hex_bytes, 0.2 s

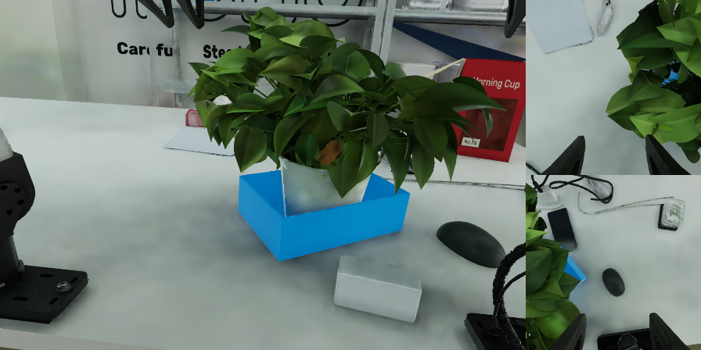R 330 -30 464, 13 86 50, 97 -1 -24, 56. L -124 -26 603, 25 86 45, 87 0 -49, 55. Camera 281, 2 35 94, 100 -4 0

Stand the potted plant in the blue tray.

done
